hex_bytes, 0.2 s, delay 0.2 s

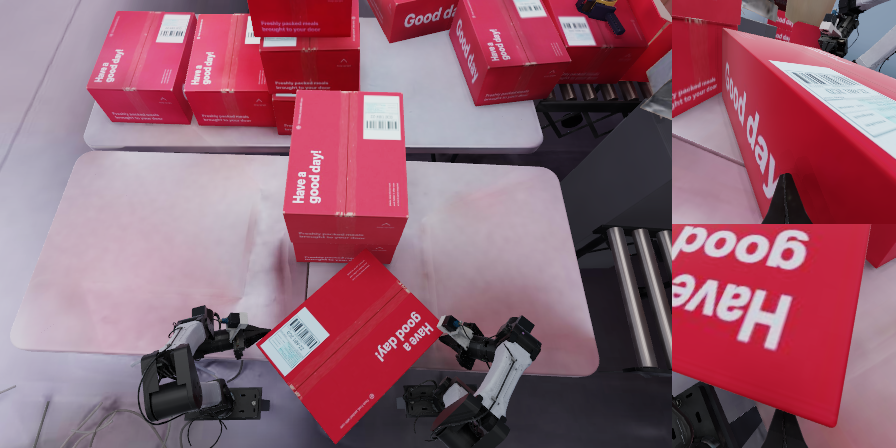R 299 1107 169, -61 73 29, 52 10 85, 0. L -185 1122 193, 97 12 21, 23 -24 -94, 0. Camera 1248, 1 91 42, 100 -1 0

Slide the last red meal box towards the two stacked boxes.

800800800800800800FFF800800800800800800FFF
